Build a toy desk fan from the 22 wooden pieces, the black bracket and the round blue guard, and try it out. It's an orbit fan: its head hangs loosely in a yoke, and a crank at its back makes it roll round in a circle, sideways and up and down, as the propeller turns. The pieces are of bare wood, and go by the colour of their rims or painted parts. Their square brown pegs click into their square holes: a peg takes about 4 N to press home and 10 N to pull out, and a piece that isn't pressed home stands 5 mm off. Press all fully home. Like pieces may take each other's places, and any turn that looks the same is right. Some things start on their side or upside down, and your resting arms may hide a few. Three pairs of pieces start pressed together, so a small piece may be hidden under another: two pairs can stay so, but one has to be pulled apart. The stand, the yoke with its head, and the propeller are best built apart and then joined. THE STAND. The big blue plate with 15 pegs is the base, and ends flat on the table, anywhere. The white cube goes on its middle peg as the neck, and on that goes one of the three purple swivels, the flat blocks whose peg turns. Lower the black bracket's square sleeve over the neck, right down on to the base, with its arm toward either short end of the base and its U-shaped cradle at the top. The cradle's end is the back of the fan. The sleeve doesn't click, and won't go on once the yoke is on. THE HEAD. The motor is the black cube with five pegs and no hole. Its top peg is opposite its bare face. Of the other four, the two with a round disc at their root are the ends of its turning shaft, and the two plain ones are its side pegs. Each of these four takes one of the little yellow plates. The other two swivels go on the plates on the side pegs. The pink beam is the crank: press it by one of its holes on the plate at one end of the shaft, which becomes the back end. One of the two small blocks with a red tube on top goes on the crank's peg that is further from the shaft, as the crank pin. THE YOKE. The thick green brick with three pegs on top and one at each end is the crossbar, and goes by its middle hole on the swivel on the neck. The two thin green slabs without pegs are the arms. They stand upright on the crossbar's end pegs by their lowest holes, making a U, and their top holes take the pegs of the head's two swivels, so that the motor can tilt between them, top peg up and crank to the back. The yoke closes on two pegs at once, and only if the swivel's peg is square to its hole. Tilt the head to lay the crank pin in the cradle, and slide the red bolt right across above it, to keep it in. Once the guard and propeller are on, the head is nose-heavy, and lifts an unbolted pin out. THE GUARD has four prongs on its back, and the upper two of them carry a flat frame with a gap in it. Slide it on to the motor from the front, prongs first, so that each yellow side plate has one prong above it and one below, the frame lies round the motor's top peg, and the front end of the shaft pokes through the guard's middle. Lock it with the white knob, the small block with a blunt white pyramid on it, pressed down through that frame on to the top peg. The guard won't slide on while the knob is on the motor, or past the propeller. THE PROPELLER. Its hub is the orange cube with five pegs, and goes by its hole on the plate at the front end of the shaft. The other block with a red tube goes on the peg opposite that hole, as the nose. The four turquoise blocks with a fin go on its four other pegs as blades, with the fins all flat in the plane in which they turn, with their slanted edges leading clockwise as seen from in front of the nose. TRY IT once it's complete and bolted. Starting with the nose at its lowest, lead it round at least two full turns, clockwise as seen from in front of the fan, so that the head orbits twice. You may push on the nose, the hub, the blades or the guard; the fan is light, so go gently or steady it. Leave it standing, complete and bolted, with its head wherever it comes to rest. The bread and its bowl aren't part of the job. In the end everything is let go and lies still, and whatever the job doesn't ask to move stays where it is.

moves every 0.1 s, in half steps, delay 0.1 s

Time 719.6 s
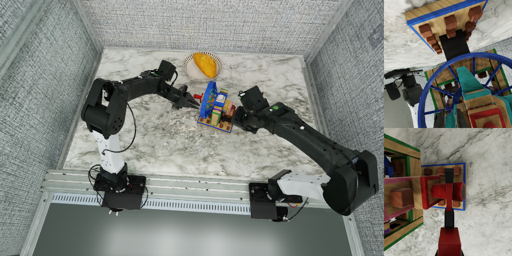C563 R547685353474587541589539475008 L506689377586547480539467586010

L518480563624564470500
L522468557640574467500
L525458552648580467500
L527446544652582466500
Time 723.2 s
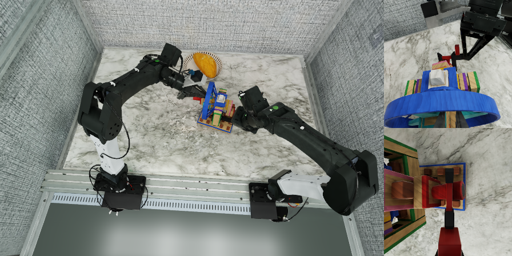C563 R547685353474587541589539475008 L512664369587545482480499402010

L477522485368426532500
L477526489368426532500
L478526493368426532500
L478528501368424530500
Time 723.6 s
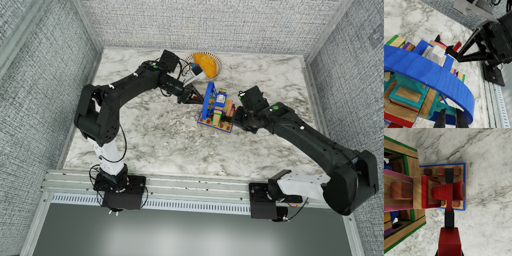C563 R547685353474587541589539475008 L511669368586547479516438423010

L476528506368424530500
L477528512368424530500
L481524515370424530500
L483528519370426530500
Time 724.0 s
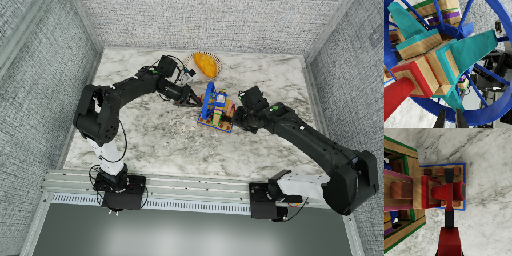C563 R547685353474587541589539475008 L508674369586547479542412478010

L483536521366426531500
L486542527364426531500
L486550529360426531500
L490548531360426533500
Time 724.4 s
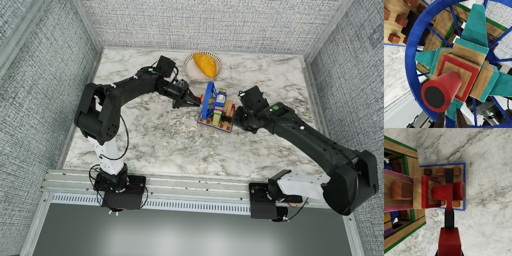C563 R547685353474587541589539475008 L507678372587545478549427547010

L492542533360426533500
L497534546443466516500
L502528560524506498500
L506518570589538486500
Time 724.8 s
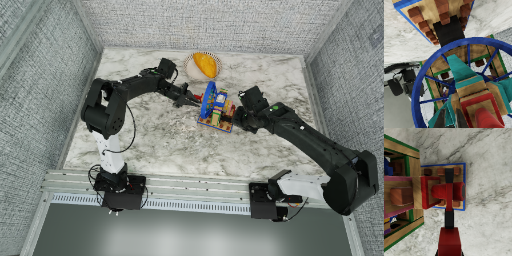C563 R547685353474587541589539475008 L507685377587543477539465585010

L510512567623554480500
L514498557639564477500
L515490553647568475500
L519476547653570474500
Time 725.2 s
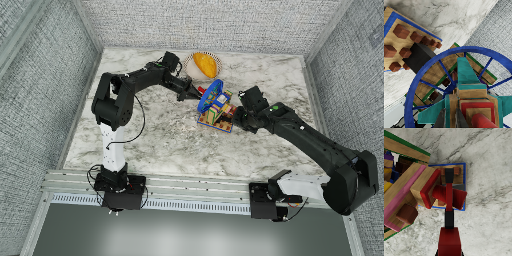C563 R547685353474587541589539475008 L511684386587544478549425544010

L519470539655572474500
L520464525655572474500
L519460517655574476500
L516460501655572478500
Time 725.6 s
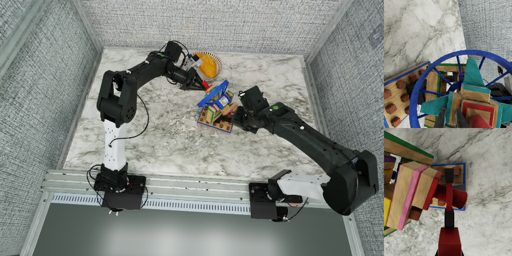C563 R547685353474587541589539475008 L515674392588545482533417455010

L515462491655574478500
L508466475655572478500
L502458468657572476500
L495454456659572476500
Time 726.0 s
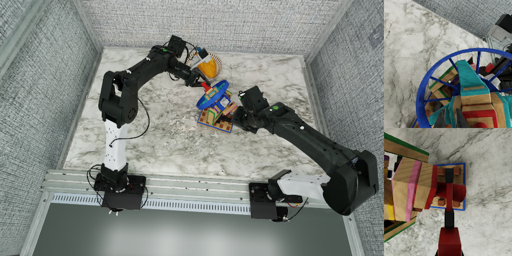C563 R547685353474587541589539475008 L518668388588544482497468405010

L487454447661572476500
L478470441659572476500
L474482442659570474500
L477498455615550483500
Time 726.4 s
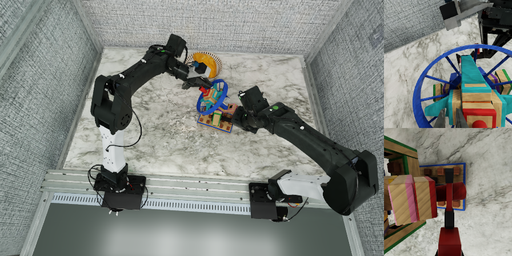C563 R547685353474587541589539475008 L516662377589543483463542417010

L480504471574528491500
L487504489542512499500
L490506497524502502500
L492504501516498505500
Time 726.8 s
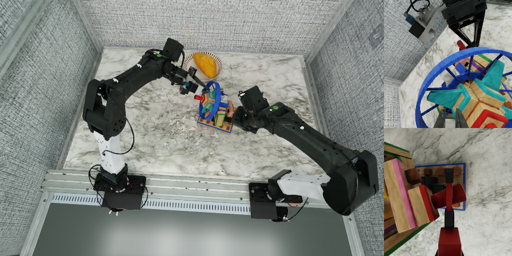C563 R547685353474587541589539475008 L514662373589542482457565438010

L492504501510496505500
L492502499508496505500
L492500499506496506500
L494500498506496504500
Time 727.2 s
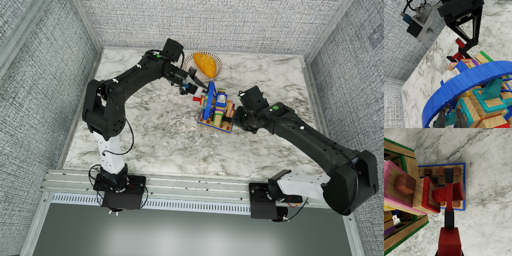C563 R547685353474587541589539475008 L514663373589543484456567440010

hold
hold
hold
hold
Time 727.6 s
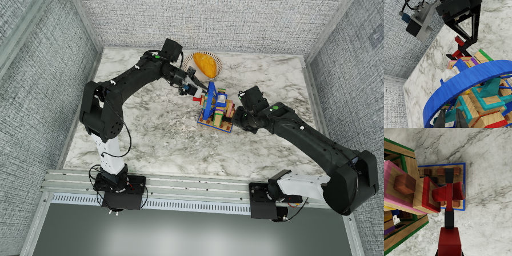C563 R547685353474587541589539475008 L513663373588545486456568441010

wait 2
R500500498 L490496503
L478490505
L466484506484494503500
L458476509470488506500
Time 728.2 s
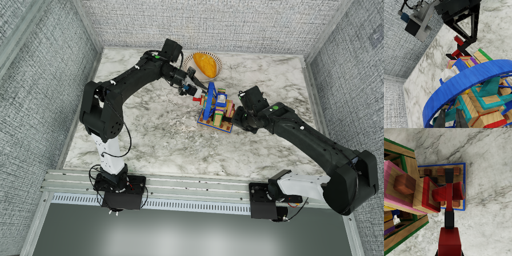C563 R547685353474587541589539475008 L512663373588545486456567441010

L441460514448474507500
L429452513429466511500
R500500498500498498520 L418452509411458512500
R500500498500498498520 L418450503403456512500
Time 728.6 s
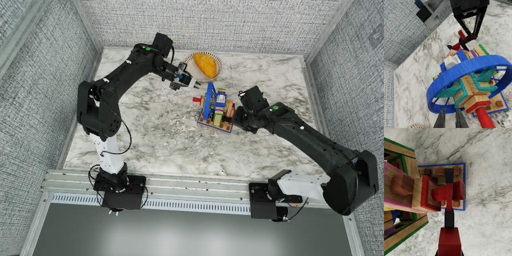C563 R547685353474587541589538475009 L504658377587547489462552423010

R496498498500498502515 L432462496408462510500
R484492499503494510500 L445476493418470509500
R482492501503494510500 L469494490438482504500
R482492499503494510500 L483504491456490501500
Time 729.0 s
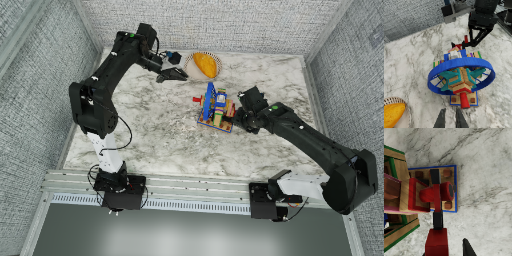C563 R549686353479589541590534473026 L493649379587549490479517404010

R486480495503494510500 L494506492472496500500
R491468491503496508500 L496504498480498497500
R499448480502498506500 L498502502486498497500
R506432472 L498502504488498495500
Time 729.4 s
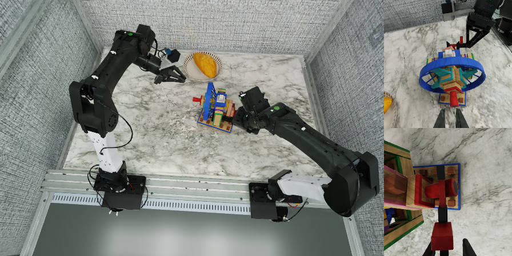C563 R549684351476588541589536474026 L493650377586549487480509402010

R508418467 L498500506490498497500
R510416461 L498498504494498496500
R512436461
R512452463494498498500
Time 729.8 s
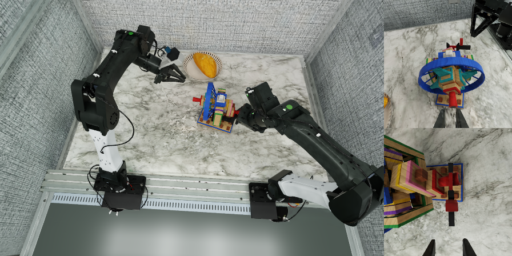C563 R550671348474586544589539476026 L493650378587546485481505402010

R508474473494500498500
R505486482
R501490490
R500490494
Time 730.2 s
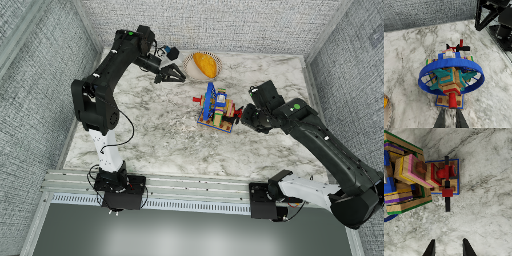C563 R552669345475588541589537475026 L493650378588546485481505402010

R496488498
R496486498
R496488500
R498490500
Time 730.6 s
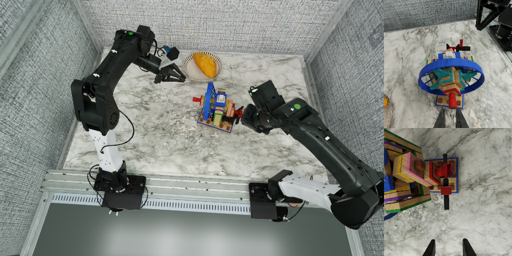C563 R552668344475588541589537474026 L493650378588546485481505402010

R498496500
hold
hold
hold
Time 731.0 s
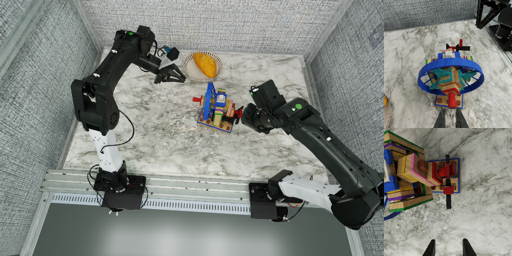C563 R551668344475587542589538475026 L493650378587546485481504402010

hold
hold
hold
hold
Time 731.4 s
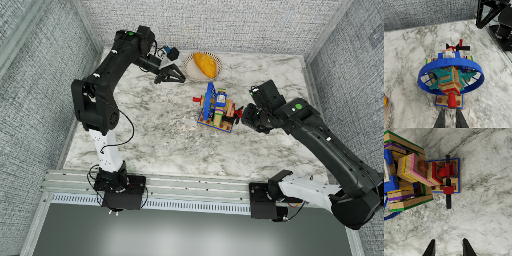C563 R551668344474587542589538475026 L493650378587546485481504402010

hold
hold
hold
hold
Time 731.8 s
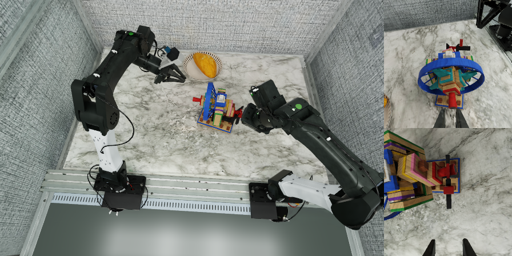C563 R551667344474587542589538475026 L493650378588546485481504402010

hold
hold
hold
hold
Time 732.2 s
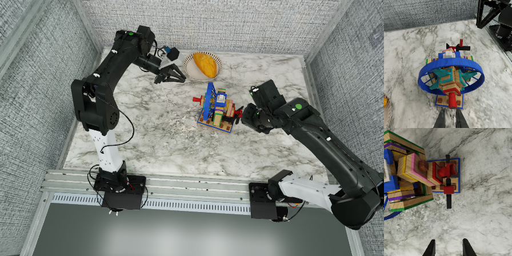C563 R551667344474587542589538475026 L493650378588546485481504402010

done
